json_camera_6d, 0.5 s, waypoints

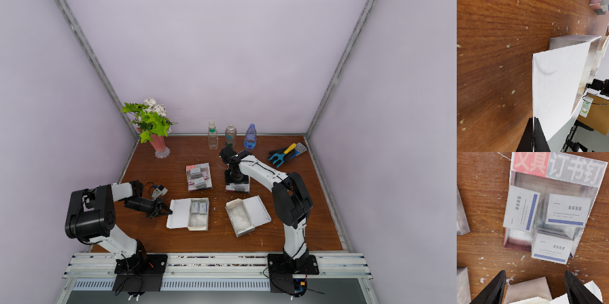R 38 148 902, -1 46 89, 100 -7 4, 64. L -277 285 856, 77 42 49, 64 -50 -58, 1. Camera 889, 0 -64 -77
{"right": {"position": [0.038, 0.148, 0.902], "rotation": [-0.079, -0.884, 0.461, 0.997, -0.067, 0.043], "gripper": 0.064}, "left": {"position": [-0.277, 0.285, 0.856], "rotation": [0.001, -0.759, 0.651, 0.643, -0.498, -0.582], "gripper": 0.001}}

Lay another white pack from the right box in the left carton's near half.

{"right": {"position": [0.062, 0.142, 0.912], "rotation": [0.145, -0.885, 0.442, 0.989, 0.135, -0.053], "gripper": 0.064}, "left": {"position": [-0.277, 0.285, 0.856], "rotation": [-0.002, -0.760, 0.650, 0.642, -0.499, -0.582], "gripper": 0.000}}
